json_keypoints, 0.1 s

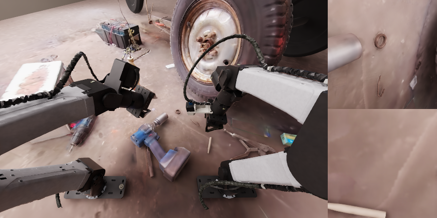R 214 -190 109, 5 13 -99, 99 -17 3, 67. L 262 42 174, 53 -49 -69, 54 -44 72, 57. Camera -104 1 551, 67 -2 -75, -1 -100 2
{"right": {"points": [208.6, -206.1, 228.2, 171.6, -182.9, 108.3, 257.4, -197.4, 110.6]}, "left": {"points": [198.5, 100.8, 256.8, 282.5, 24.8, 201.5, 241.0, 58.9, 145.8]}}

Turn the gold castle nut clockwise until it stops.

{"right": {"points": [208.5, -208.3, 222.4, 167.5, -184.2, 103.8, 254.1, -201.0, 103.2]}, "left": {"points": [222.3, 87.1, 278.8, 305.4, -1.1, 244.9, 272.5, 25.3, 181.3]}}
